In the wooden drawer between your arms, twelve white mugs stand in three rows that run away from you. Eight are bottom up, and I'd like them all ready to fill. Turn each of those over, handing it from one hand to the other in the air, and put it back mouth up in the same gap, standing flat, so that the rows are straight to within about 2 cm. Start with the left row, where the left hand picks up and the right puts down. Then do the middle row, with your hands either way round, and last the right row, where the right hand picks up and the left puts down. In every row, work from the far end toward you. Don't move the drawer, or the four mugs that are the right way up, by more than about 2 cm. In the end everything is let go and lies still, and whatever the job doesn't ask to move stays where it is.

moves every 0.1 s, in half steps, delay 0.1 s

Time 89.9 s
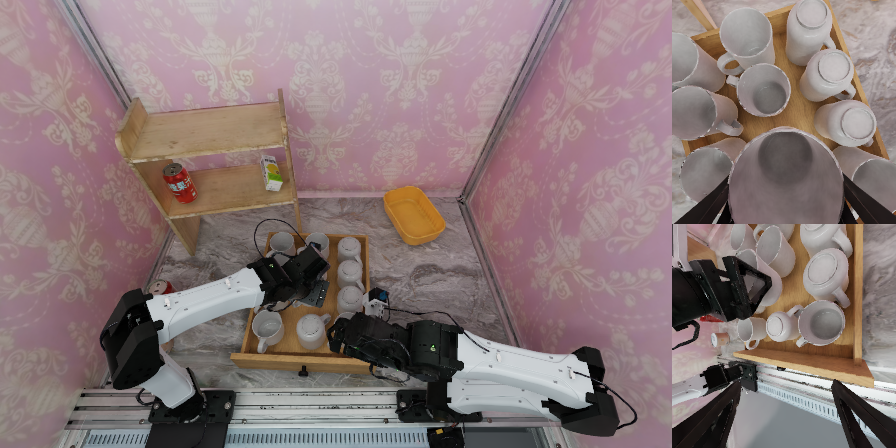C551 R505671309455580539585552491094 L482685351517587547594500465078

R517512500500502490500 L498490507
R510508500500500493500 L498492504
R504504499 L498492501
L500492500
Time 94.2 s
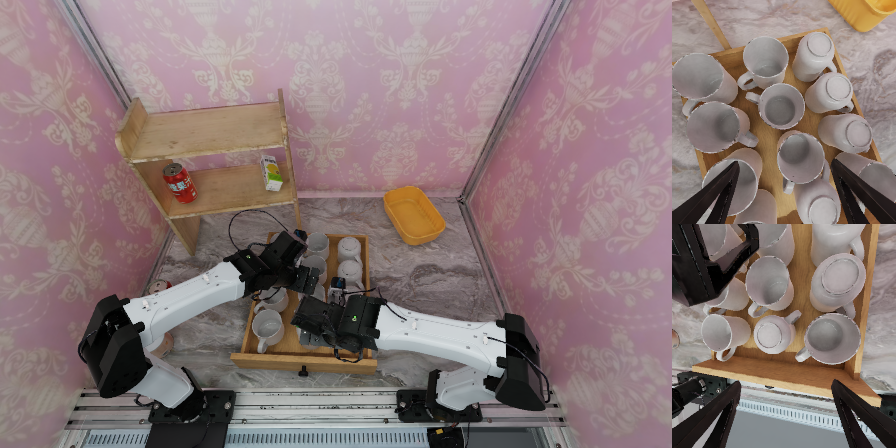C551 R492679316482593532598519498094 L475680359527583548593490465094

R483526528491496474500 L462468506481510479500
R483530528491496479500 L468474504482510476500
R479532529492498483500 L470480503482508476500
R469534536492500483500 L463480508481506475500
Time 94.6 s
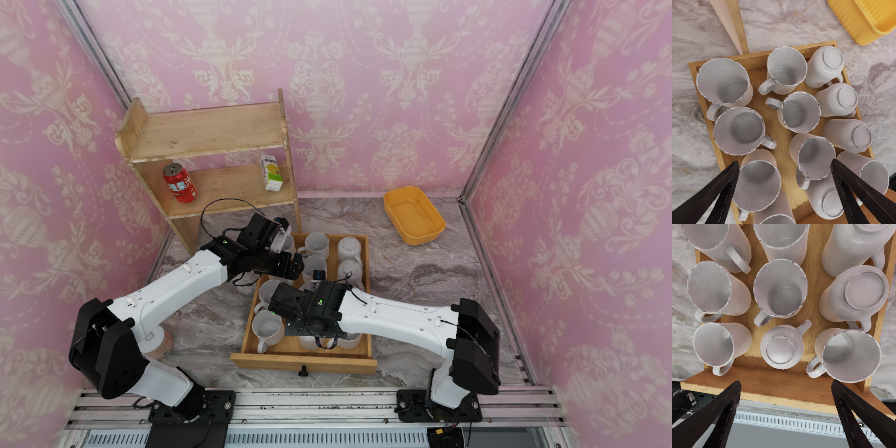C551 R484682322491595530600509500094 L465677365535584542592478467094

R474534532492500486500 L466480508482504476500
R495532516492500486500 L478482504484504479500
R511528504493502488500 L486490501487504482500
R517528500493502488500 L487496500486504485500
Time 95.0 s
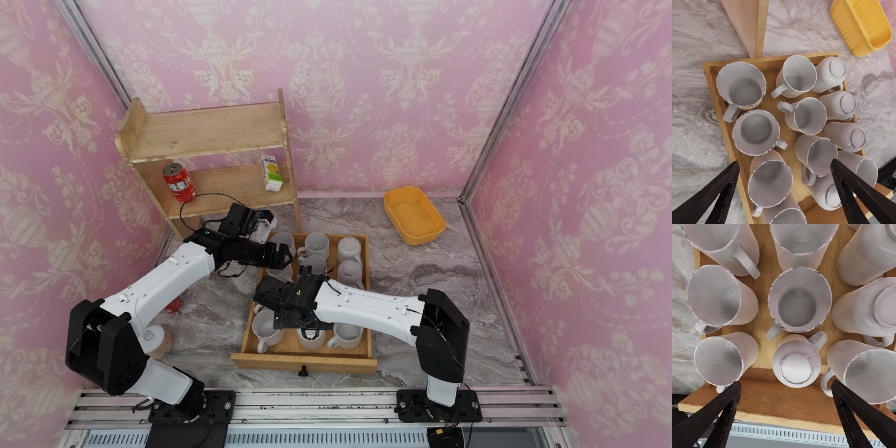C551 R478687326495596528600505501094 L458675369540582540591469471094

R519528498494502489500 L487498500488502487500
R520528497494504489500 L490498497489502488500
R522528496494504489500 L493496498490502487500
R522532496495504486500 L493494498492502489500
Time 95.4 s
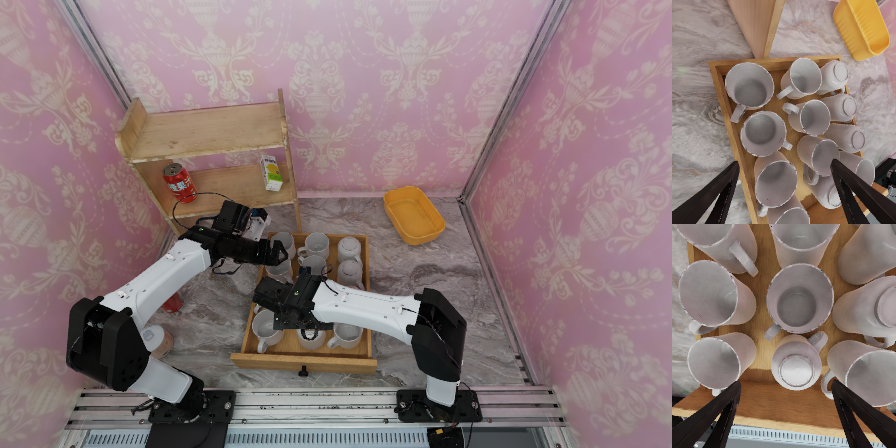C551 R478688326496596528600504501094 L455676371542582539590467473094

R522534496495504486500 L493496500492502489500
R524536495495504486500 L493496500492502489500
R524530495496504488500 L498496497490502490500
R524526495496504488500 L504492495493504490500
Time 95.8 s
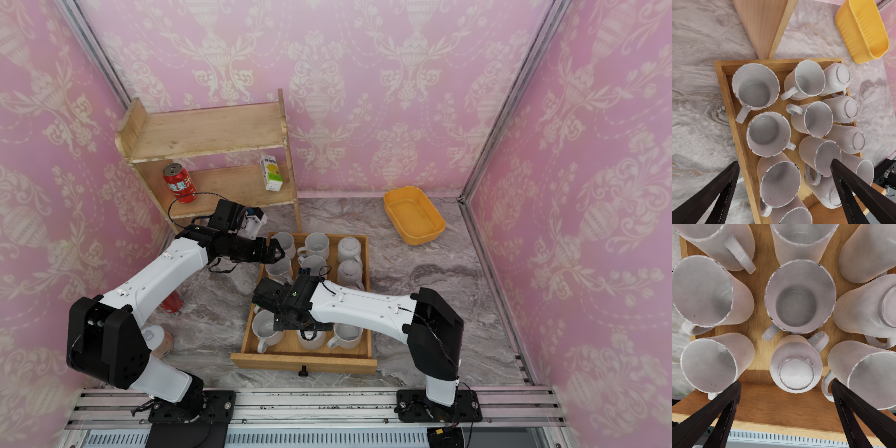C551 R478690326497596527600503501094 L453677372543582539590464475094

R523524497496504488500 L507490492494504492500
R523524497496504488500 L507492490494504492500
R523522497496504491500 L506492491494504492500
R523520497496504491500 L506492491494504492500
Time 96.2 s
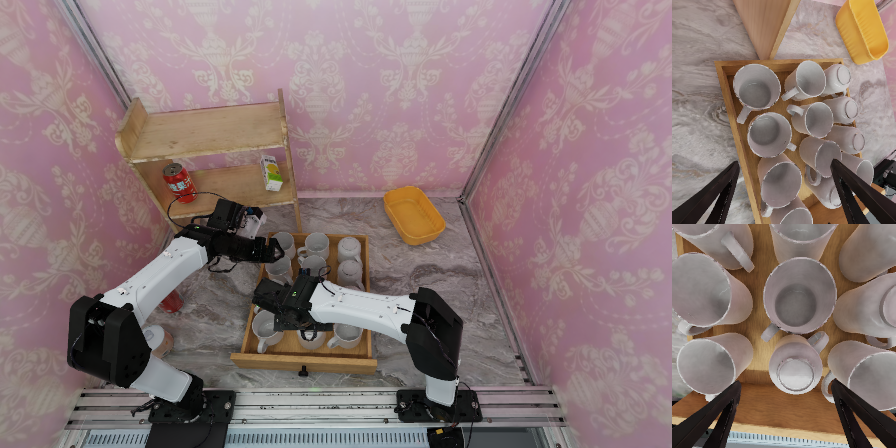C551 R479690326498596527600502501094 L453676372543581539590464475094

R520518497496504491500 L504492492494504495500
R513510498498504494500 L504496495495502496500
R510506500 L504500495
R510504500 L501504494
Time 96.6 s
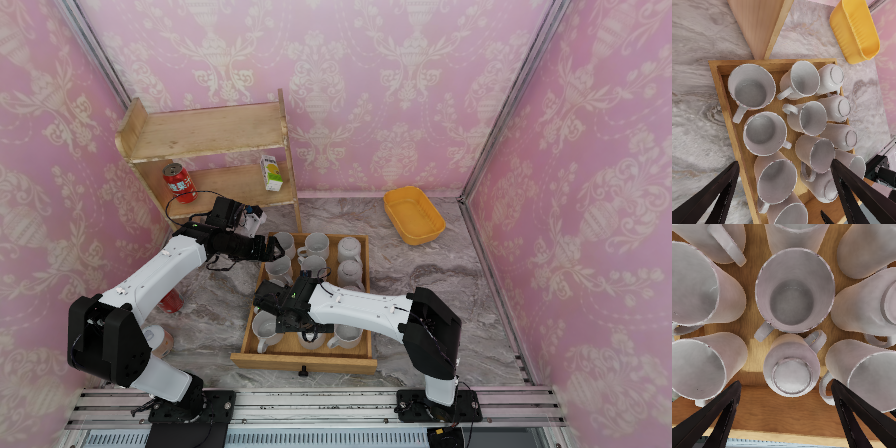C551 R480692326500597526600499501094 L454675371547581536588461474094

R507502500 L499504498
R504500502
hold
hold
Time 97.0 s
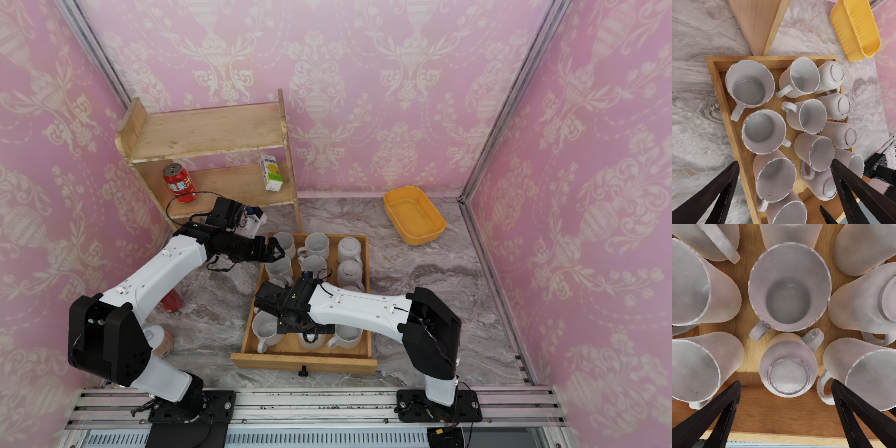C551 R481693325502597525600498500094 L454675371547581535588460475094

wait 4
R494510505502500503500
R487520510504500505500
R490538507
R494552505
R497556502501500502500
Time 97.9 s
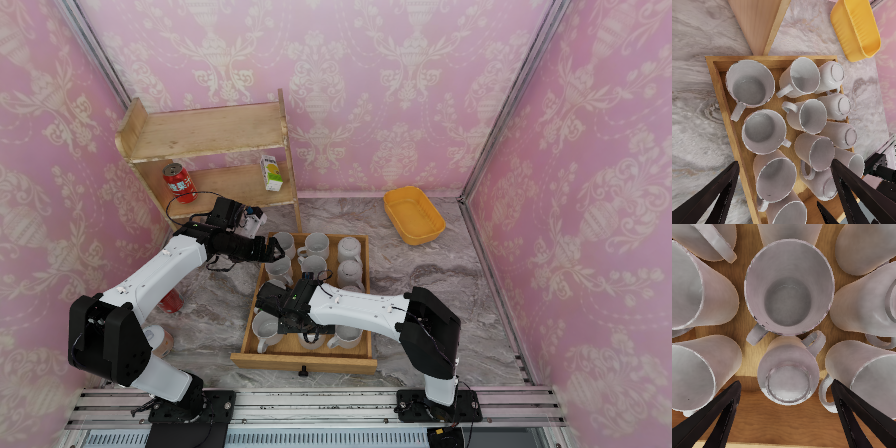C551 R481696326502597526600498499094 L454675371547581535588460475094

R497550502500500500500
R492536503
R494526502
R494514502
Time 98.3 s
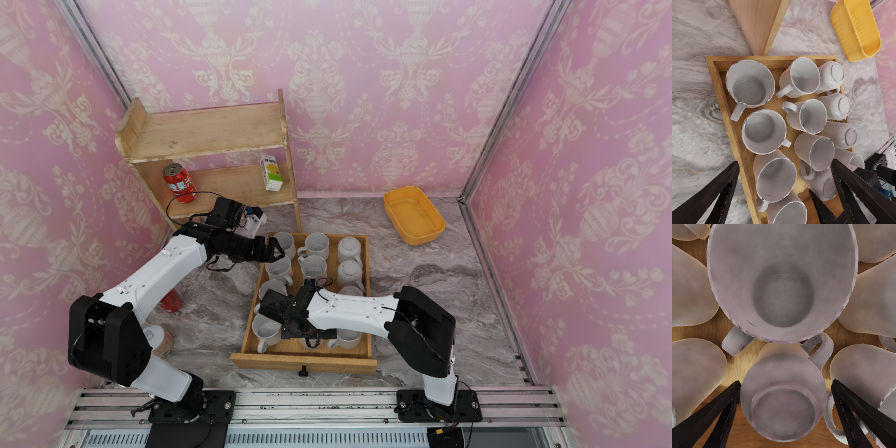C551 R482704326503597525600497499094 L454675371547581535588460475094

R494508502
R494504502
R496504501
R496504501
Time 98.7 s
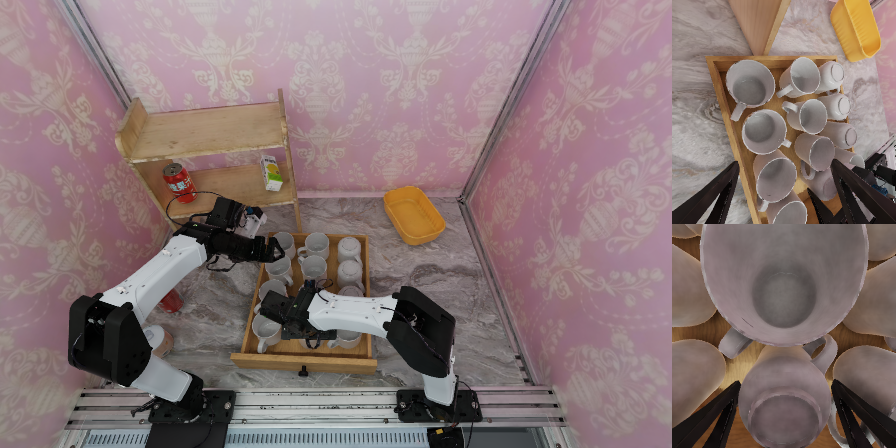C551 R482704326503597526600497499094 L454675371547581535588460475094

hold
R497502500500500500468
R500502500500500500467
R500502500499500498482
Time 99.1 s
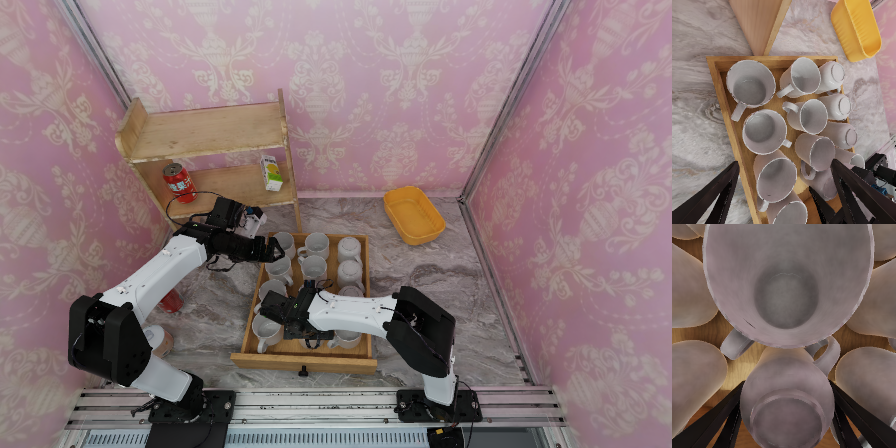C551 R481705326502597526600498499078 L454675371546581536588461475094

R500502500499500498487
R500502500499500498487
R500502500499500498487
R509472496 L502496493498498491500
R517444492498502497490 L506492488497494482500
R518440491 L506492485498494481500
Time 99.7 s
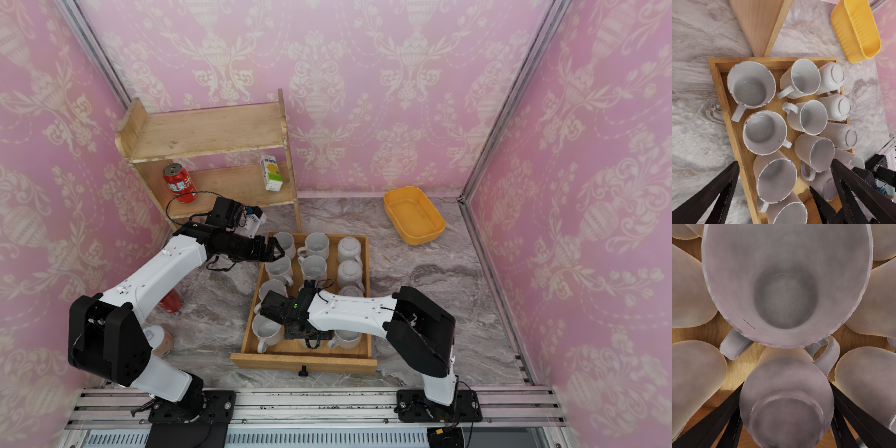C551 R482704326503597526600497499076 L453675371547581536588460476094

R515414494499502498490 L509488476495494476500
R509394496 L511480472494494472500
R506400498 L511480474495496476500
R496394498504500512490 L513482470493496475500
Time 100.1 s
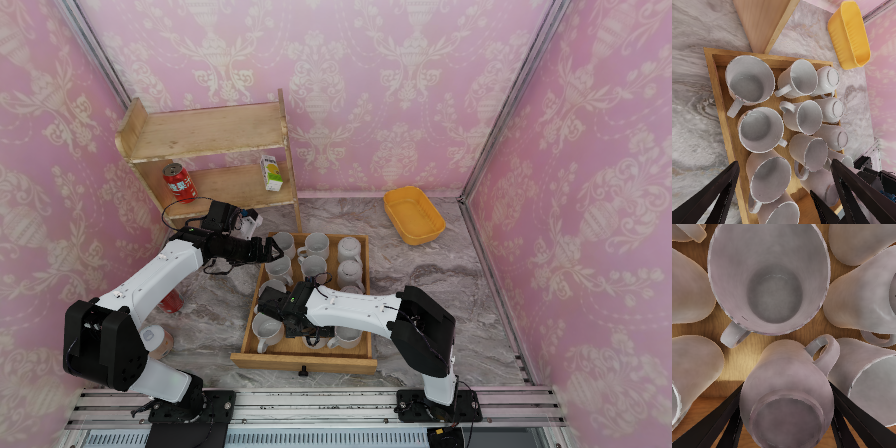C551 R484698325508597524600492499076 L453676370552578536586452482094

R492390499504500515490 L513484468492496473500
R483390500503500518490 L512484466492496473500
R481388502502500529490 L515480461490494467500
R490394500499500536490 L519478455488494464500
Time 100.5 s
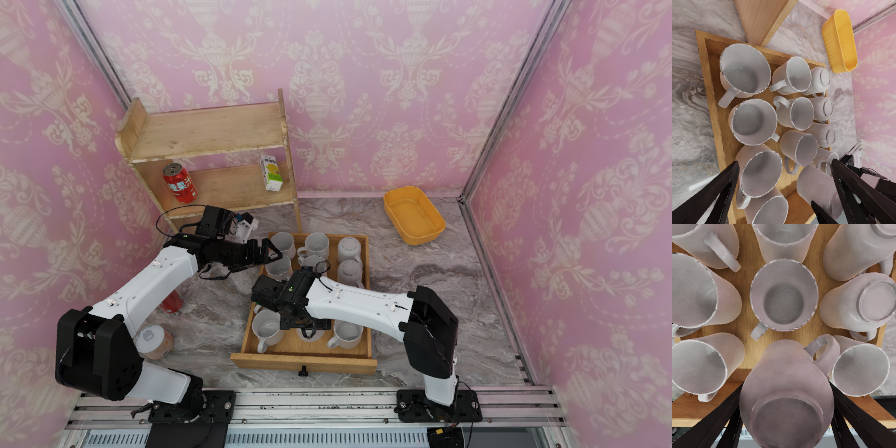C551 R480685326503597525600498498076 L454675366558573535580441488094

R498408501497502545490 L522476446485492461500
R498414504495502554490 L523474445486490458500
R498426504495502559490 L530472440485492456500
R492434503494502565490 L536470438485494456500
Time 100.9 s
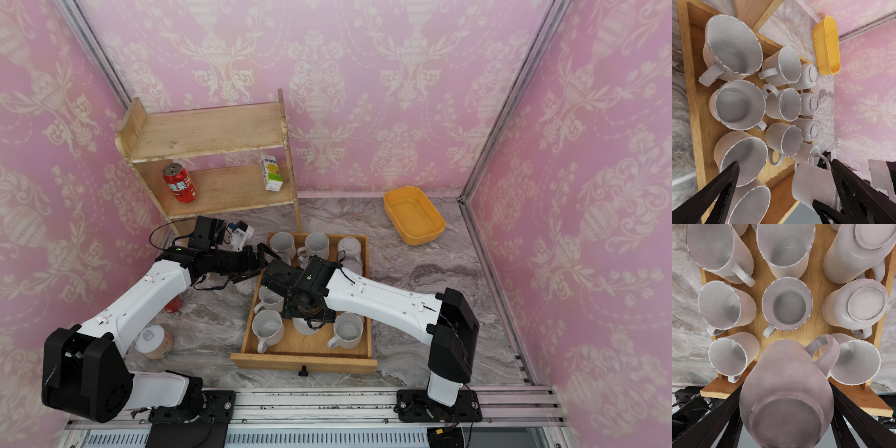C551 R483678328490597523599512494076 L455674359567566535571430497094

R486436505495502569490 L536468438485494456500
R483434508496502574490 L536470438482492456500
R478430511497502575490 L536468438482492456500
R474428512498502577490 L536468438482494456500
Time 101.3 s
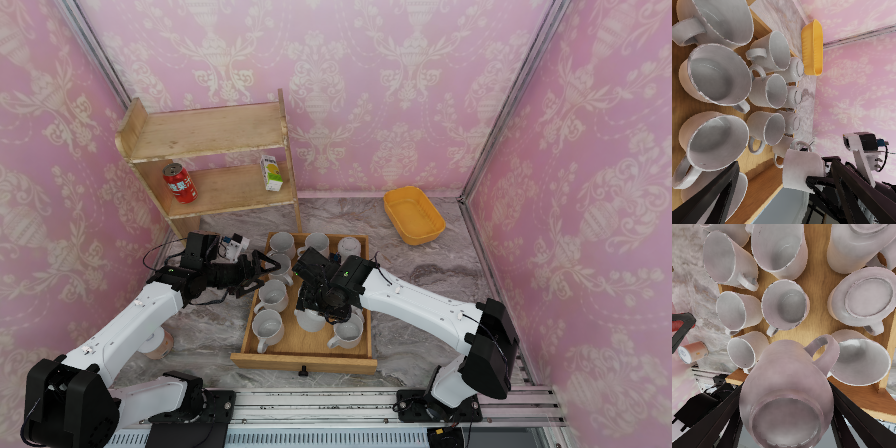C551 R487675329470593518593533485076 L458671351575556535557418508094

R472426513500502580490 L534468439482494456500
R472424513502502582490 L534468439483494458500
R471420515504502582490 L532470443483494458500
R468412517507500582490 L532470446484492459500
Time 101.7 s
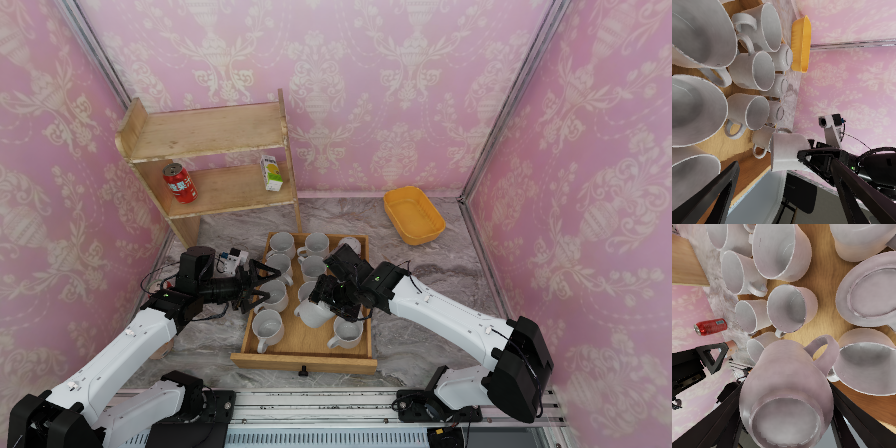C551 R490674331448584517580554475076 L462669342582544536540410519094

R466406518508498584490 L530470450484492459500
R466400518511498584490 L531468451485494461500
R468394517512498586490 L530468457487492462500
R468386514514498585490 L528470461487492462500
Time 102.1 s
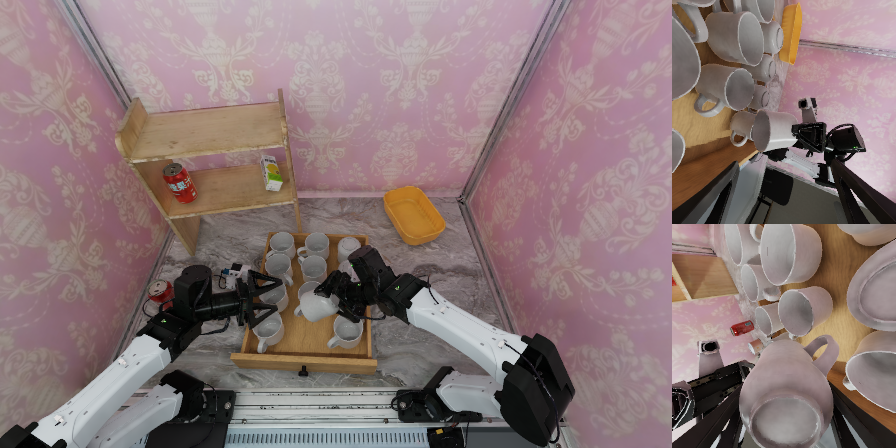C551 R492673335427566519558574465076 L467666333588530536520406528094

R470378513515498586490 L529472465489494466500
R471370512518496587490 L527472472490494467500
R473372508518496584490 L530474480494496472500
R475374504519496581490 L528480487496498478500
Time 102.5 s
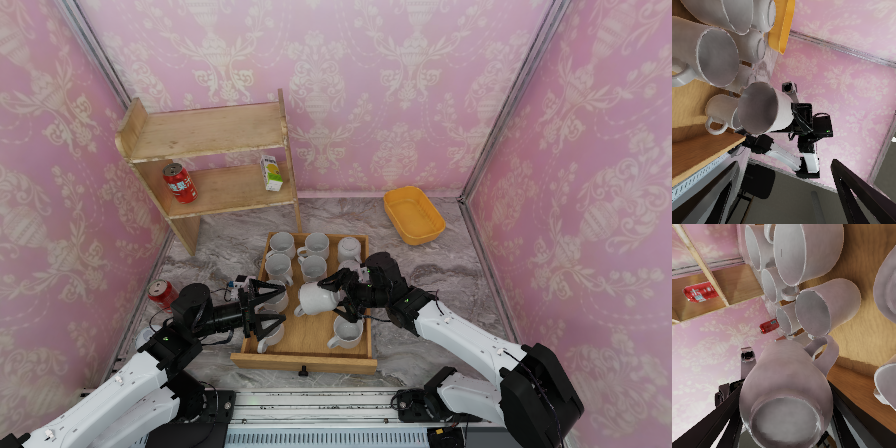C551 R492671338415547523535583457076 L471663327591519536507406533094

R476378498524492567490 L521486494498498484500
R481390495523490553490 L514486502500498490500
R484404492523490543490 L509486506502498493500
R489426488519490535490 L509484506
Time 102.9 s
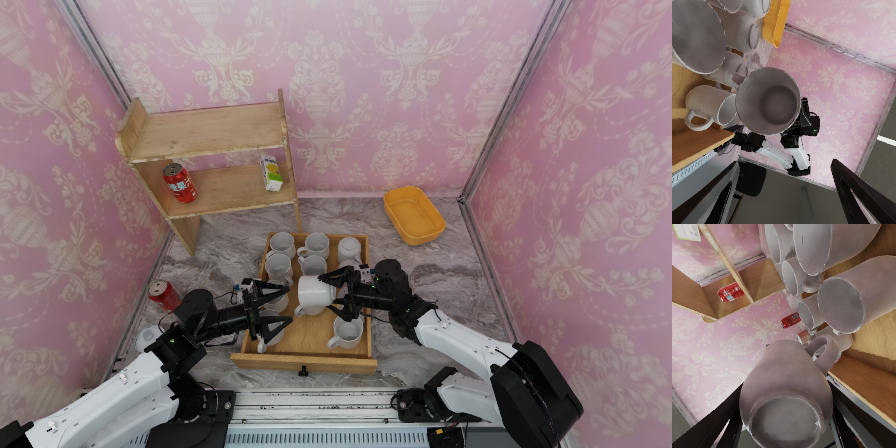C551 R490665339407527526513588455076 L475662327592514536501407536094

R492442486517490530490 L511478504505502496500
R492446486515490526490 L512472503508504497500
R492442486518492527490 L512466503509504496500
R492436489521492524490 L510468500509504496500
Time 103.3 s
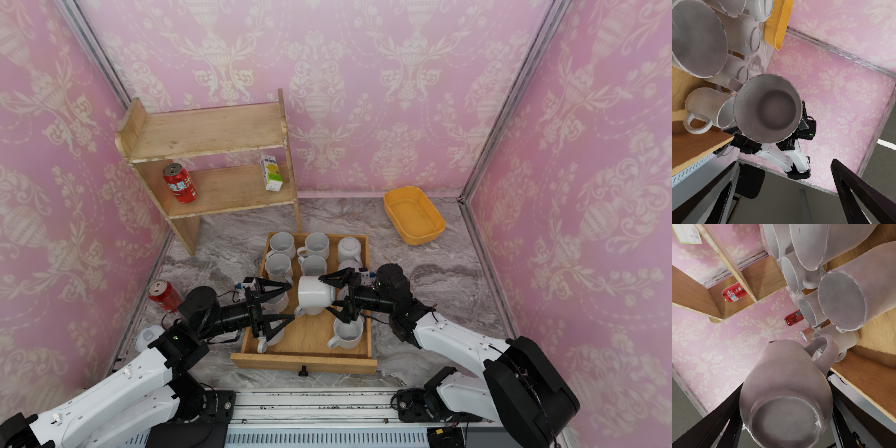C551 R490667339406525525509587451076 L476662328592516536501407537094

R492432489524490522490 L508474497509504496500
R490430490526490521490 L506476495509502496500
R490432490525490519490 L505478494509502496500
R492434489525490519490 L505478494509502496500
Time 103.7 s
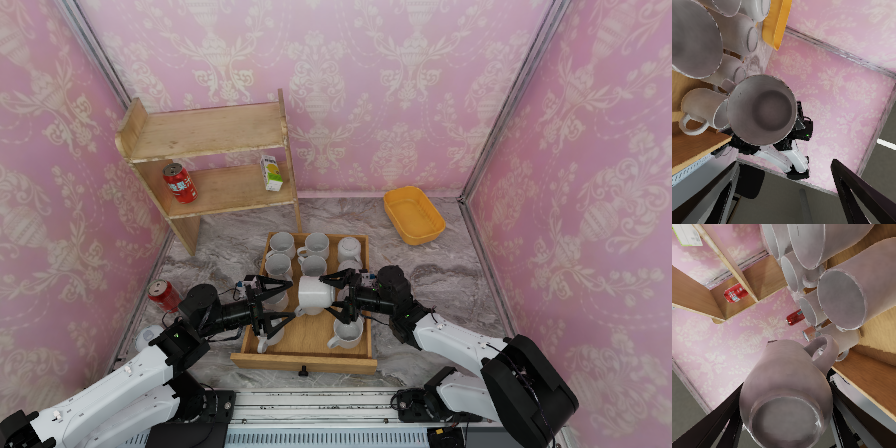C551 R490667339406523526507586450076 L476661329592515536501407537094

R492434489525490519490 L505478494509504496500
R493438490523492517490 L505482496508502497500
R494444492521494514490 L502486499506502498500
R496454495517496512490 L502490499
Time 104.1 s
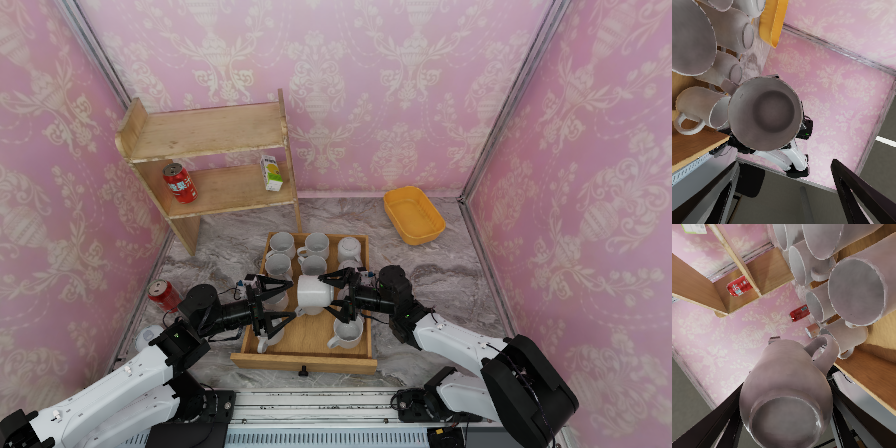C551 R490664338405518524506588454076 L477659328592514536500406535094

R497466500513498508490
R498480501508500504490
R498490501
R500494503
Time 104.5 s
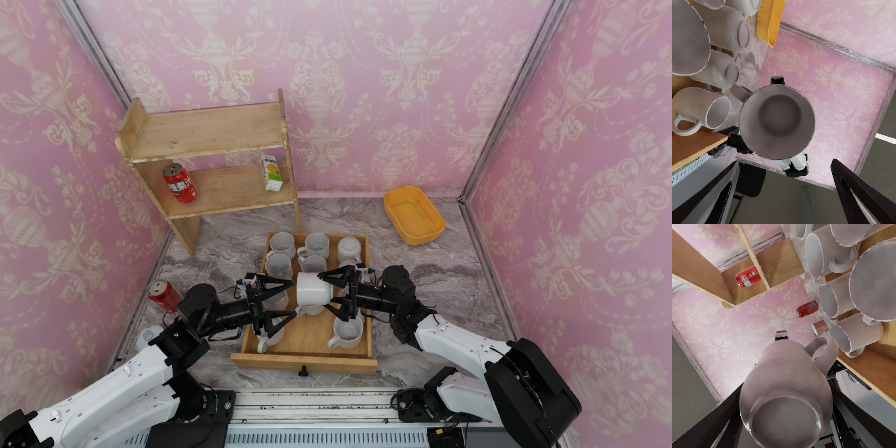C551 R490660337404513523503591459076 L477658328593513536500406534094

R499496506
R499498506
R499498506
R501502504
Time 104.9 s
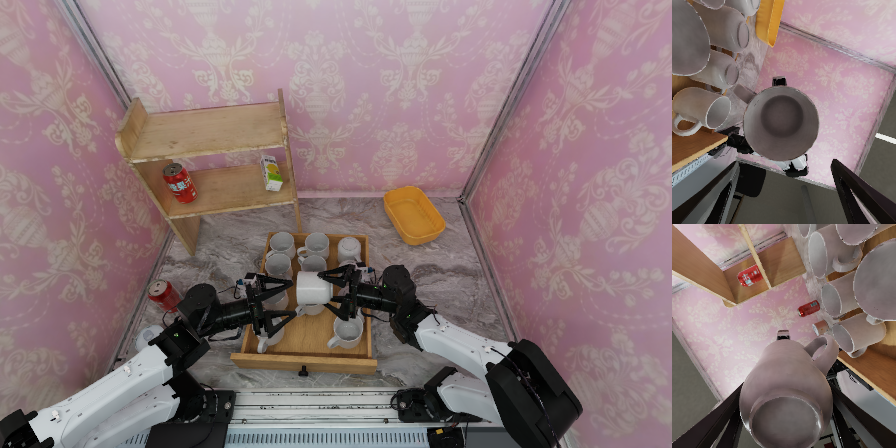C551 R490659337404512523502591460076 L477658328593513536500406534094

R500504503
R501506502
R500506500
R501506502
R500506500
R500504500
R500504500
R501504502
R500504500 L510496510502500496500
L522488519505500494500
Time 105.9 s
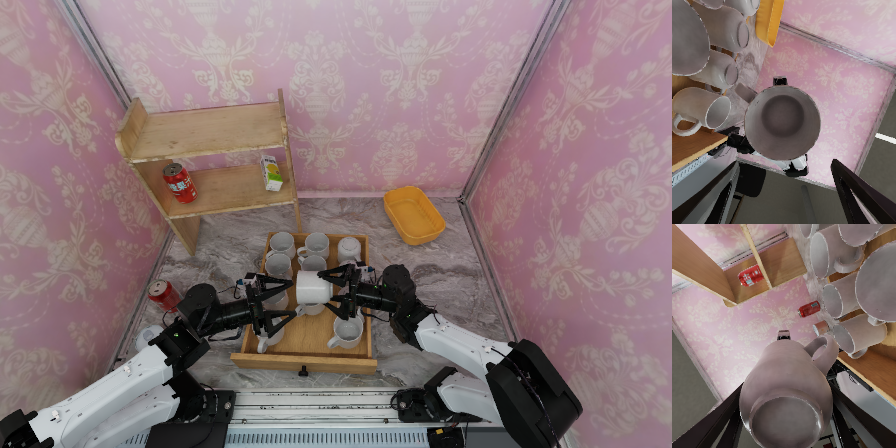C551 R490659337404512523502592460076 L477658328593513536500406533094

L533496533504500495500
L539504541
L537508542500500497500
L532508539500500497500
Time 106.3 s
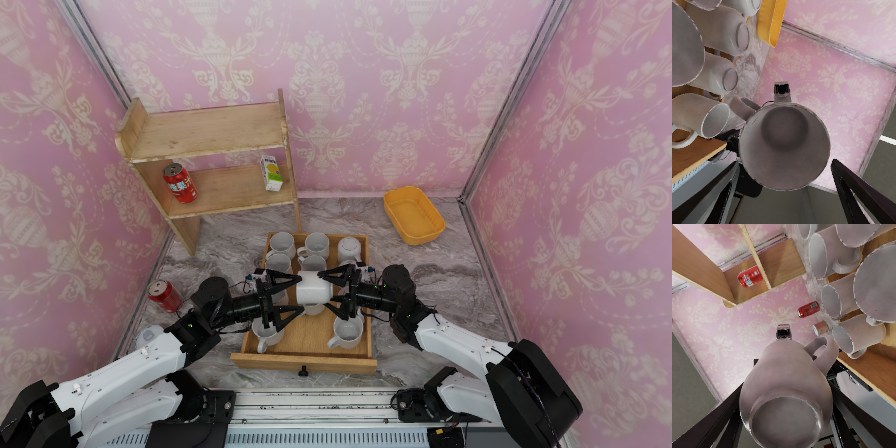C551 R490659337404513524502592460076 L483663334593516534503407536094

L525496526
L517492520504500495500
L510492510
L505492504
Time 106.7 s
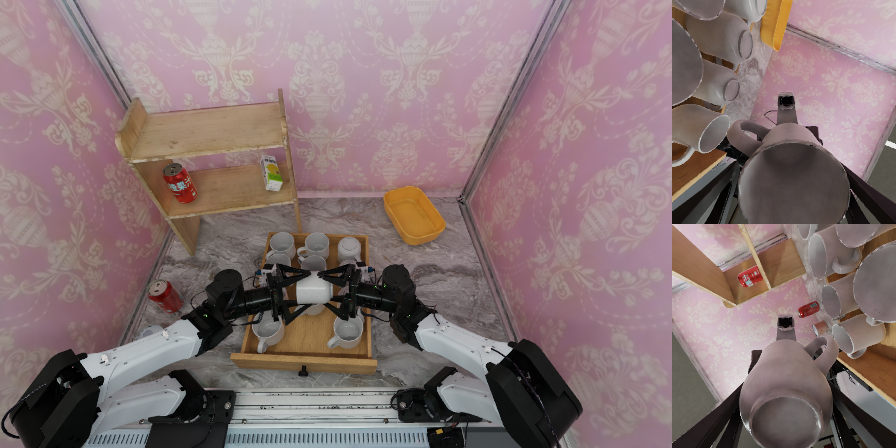C551 R490659337404513524502592460076 L486664338593516534503407536094

L503494500
L503496500
hold
hold
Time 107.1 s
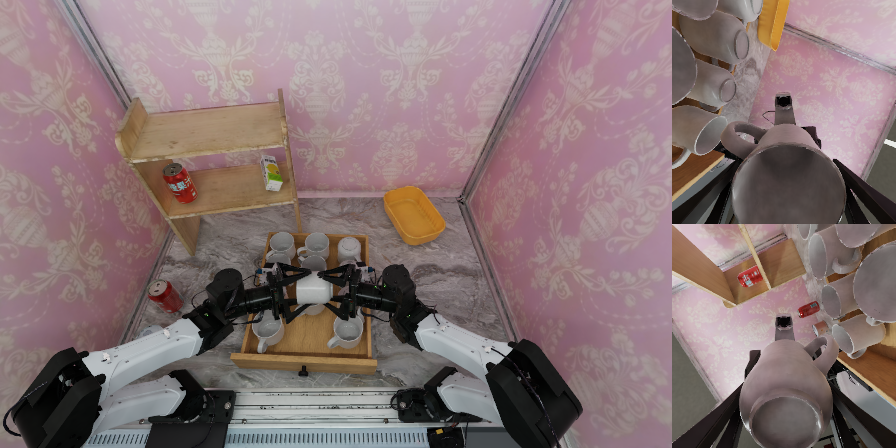C551 R490659337404513524502592460076 L486663338593515534502406535094

L502500499499498498468
L500500500499498498468
L500502500499498498483
L500502500499500498486
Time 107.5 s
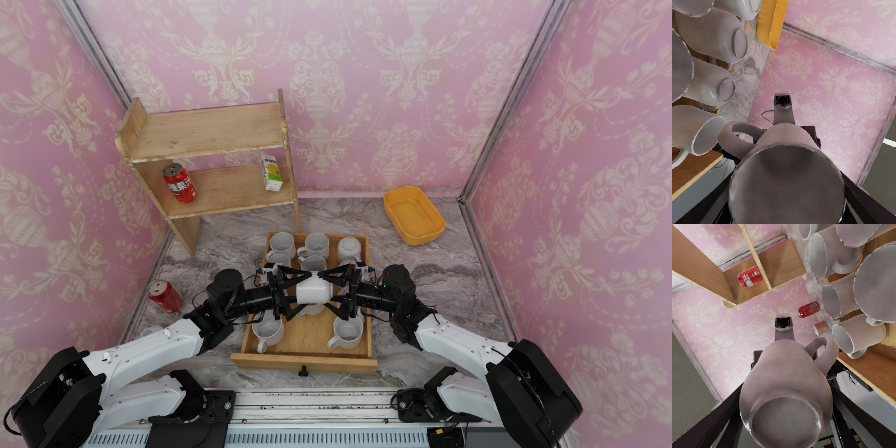C551 R490659337404513524502592460076 L486663338593514534501406535077

L500502500499500498486
L500502500499500498486
R500500500500500500520
R503500500500500500520
R516506491499494498515 L491514492497502502490
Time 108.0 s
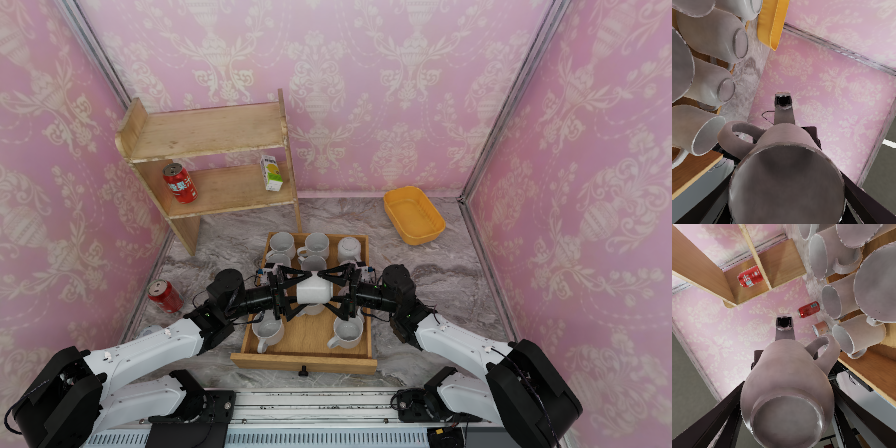C551 R490658337404512524501592461093 L486664339592515535501407537077

R530518477494488495500 L482522483494504505490
R557526479492492493500 L470534483493504510490
R580530487493496490500 L461548485492504516490
R578528504496502488500 L461544492495502526490
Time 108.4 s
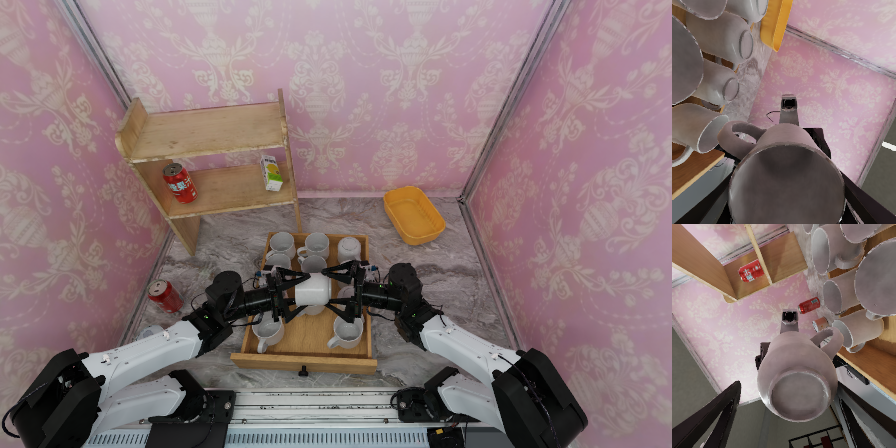C551 R494657336403511522502592462094 L484665338592516535502408538077

R562530508495500484500 L468526494500502530490
R540550510489496476500 L480504487509506536490
R532556516485496471500 L488492484513508540490
R526558521487498467500 L491496484513510548490
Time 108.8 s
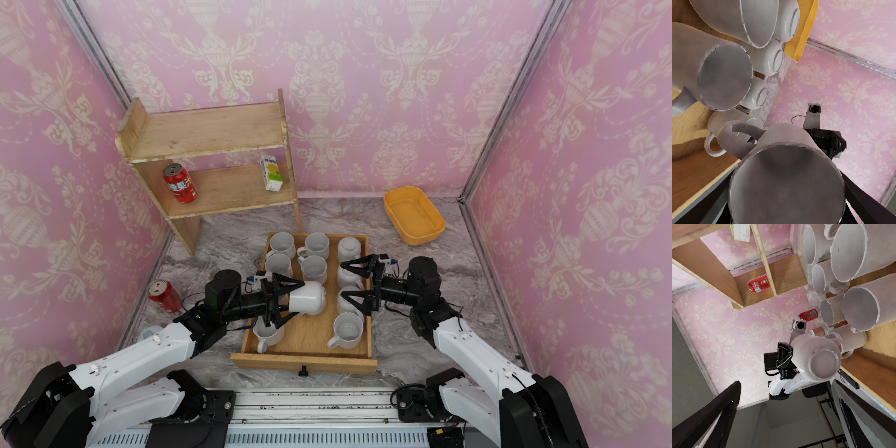C551 R504656341405515527505594466094 L480672337588532535516411542077

R525568523485502464500 L490510483511510554490
R521570521485502461500 L485518481509510558490
R521570524487502460500 L483518480508508560490
R517568525489502458500 L481518482509508561490
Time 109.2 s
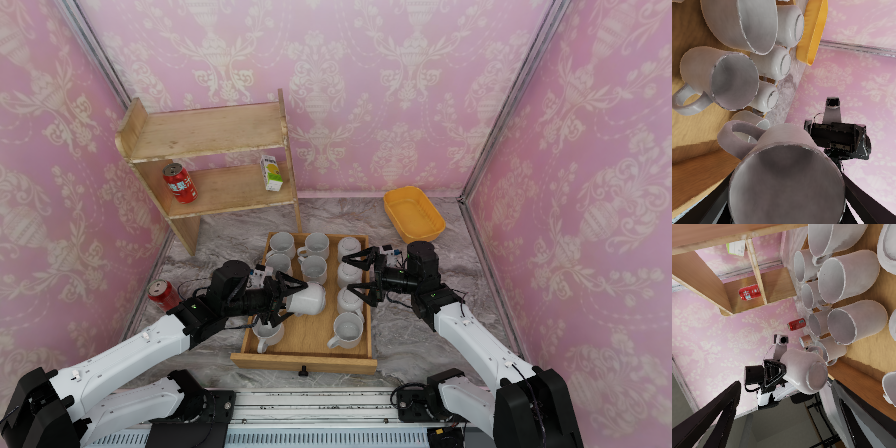C551 R506658346408528528519593468094 L479671335580550534538415536077

R515568524487500457500 L478514481507508562490
R515568524486502455500 L477512483507508562490
R515566524488500454500 L475510484507508562490
R517566522487502452500 L472512483507508562490
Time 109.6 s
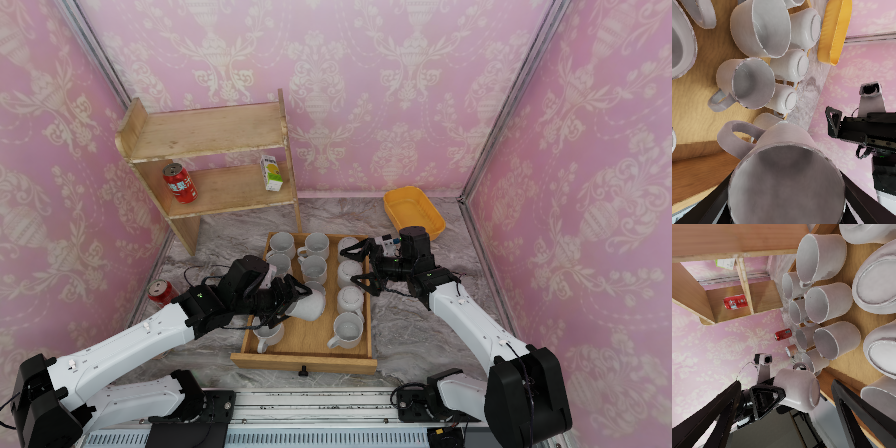C551 R506662355416544531536589471094 L479672332562571532564430531077

R517568520487500452500 L470512483507506562490
R517568520485500451500 L467510483507506562490
R519568518485500451500 L467508483506506564490
R519566518485500451500 L465506484504504562490
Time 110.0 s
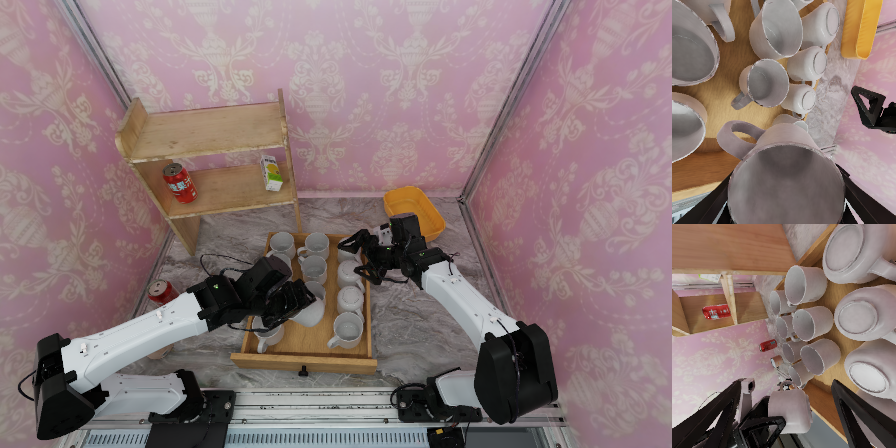C551 R506665362426559532553580472094 L480673330543584532582449526077

R522564516485500451500 L464508485504502562490
R522564516484500449500 L462510486506502564490
R524564515484500449500 L460510487506502564490
R522564513483500450500 L464512489506502561490
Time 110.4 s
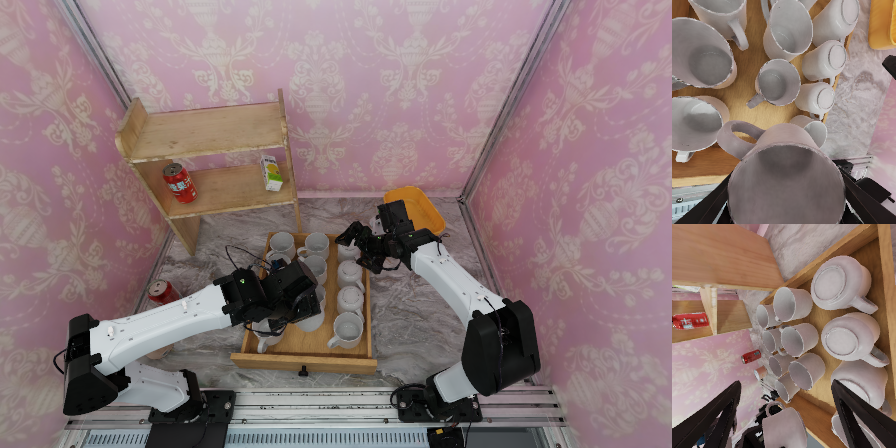C551 R506668369439572534567569474094 L481674328521592533593471521077

R526564511483502450500 L466514491506502558490
R527562509484502452500 L472518496506502551490
R526560505483502455500 L476518498504502542490
R528556497483500460500 L476514501505500534490
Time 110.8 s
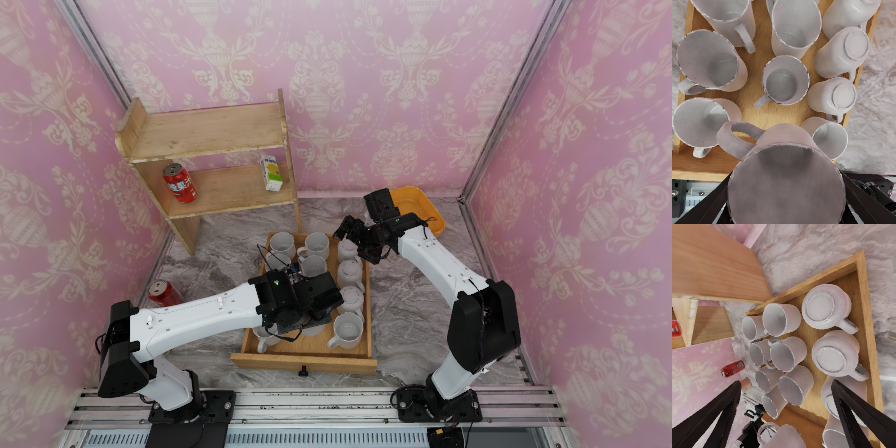C551 R506670376453581535579556475094 L484678327505593535598488517077

R525556493481502469500 L471510502502500526490
R523554487481502475500 L468508501501500522490
R519552488480502480500 L467506503502500519490
R516550488481502482500 L470510503502500519490
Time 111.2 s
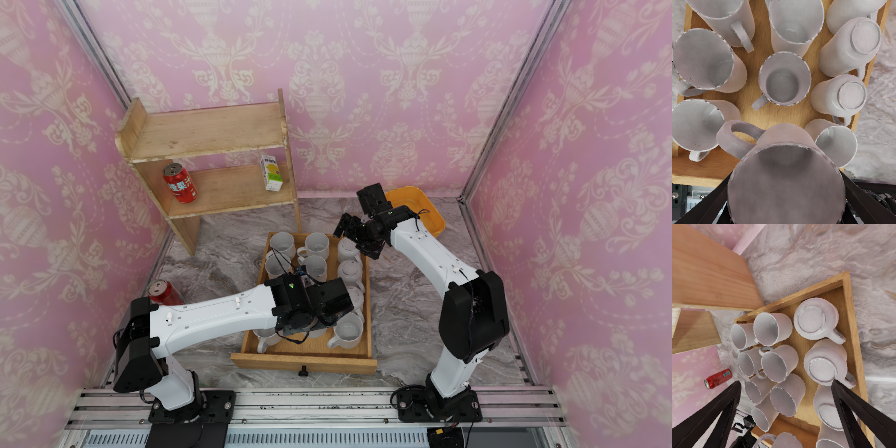C551 R507673379461585536583549474094 L484681327501593536598492517077

R513548488481502485500 L470514503500500520490
R513548488482502486500 L468520501500500520490
R511546484482500486500 L467518500500500520490
R513544480483500488500 L464512499500500520490
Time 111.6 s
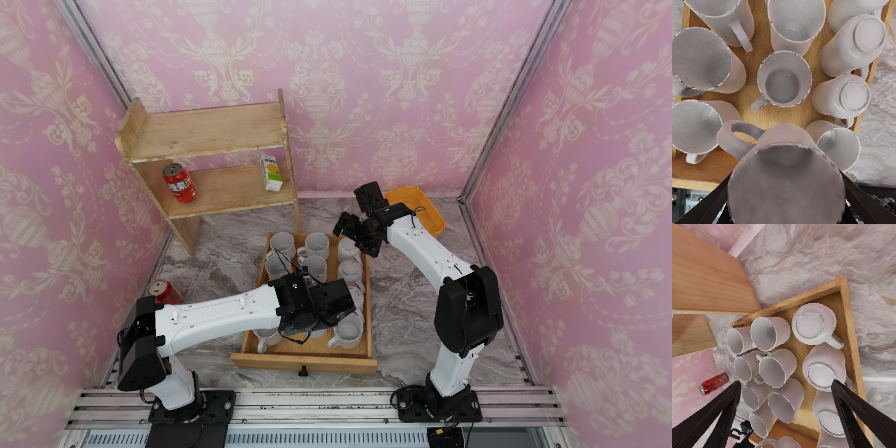C551 R507674380463586536584547473094 L485682327500593536598493517077

R513542478483500488500 L464508499500500520490
R515540476482500489500 L463506498499500518490
R513540475482500489500 L463504498499500518490
R513540475482500489500 L463504498499500518490
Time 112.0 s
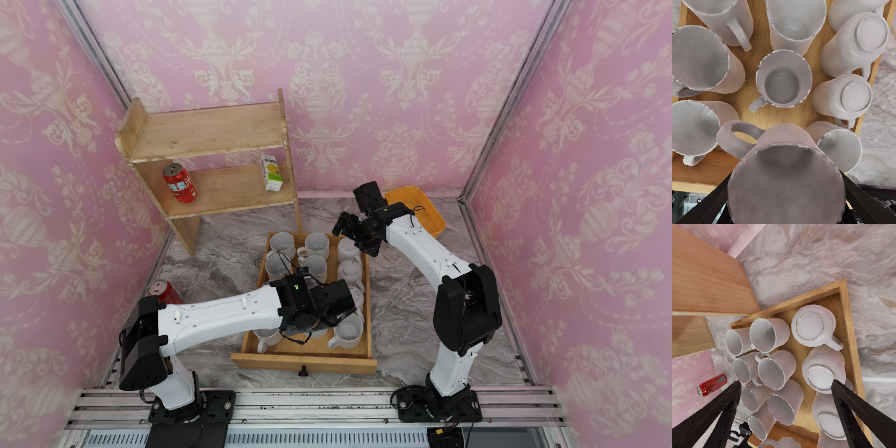C551 R507674381464586536585546474094 L485683327500593536598494517077

R512538476483500490500 L466504498500500517490
R508528481488500494500 L470504497499500516490
R506516488492500496500 L475504497498500511490
R504510492 L483504498499500508490
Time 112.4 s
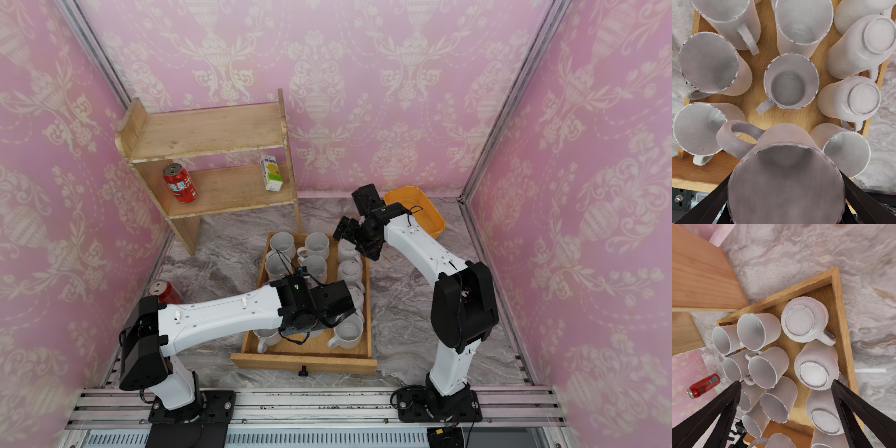C551 R508678379467590530586541471094 L482683328496593537598498517077

R504508495 L490502497
R502506499
R500504500
R500504500
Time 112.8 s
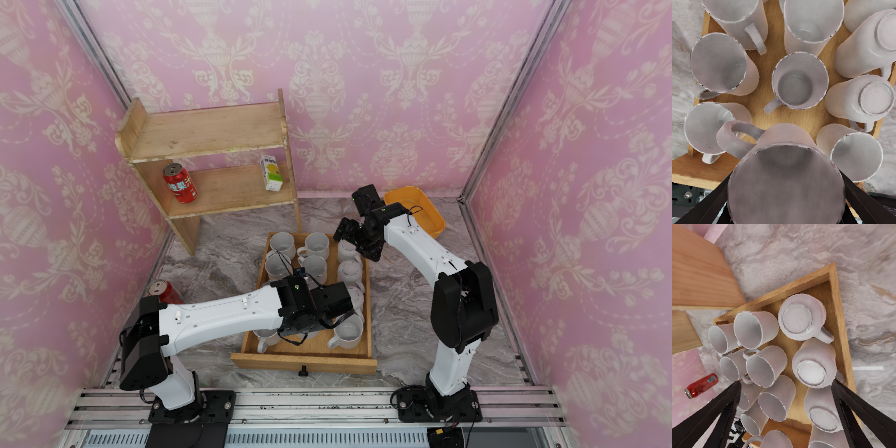C551 R508679378468590529587540470094 L481683327492593536598501517077

hold
hold
hold
hold
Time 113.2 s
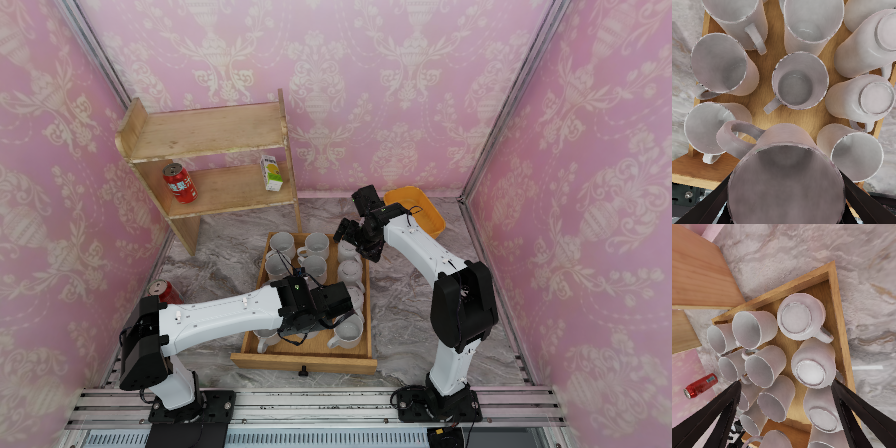C551 R508679378468590528587540470094 L481683327493593536599501517077

hold
L512512506498500494490
L522524513497502490490
L521548511498502491490
L517568510497502492490
L510576503496500495490
L507574500496500495490
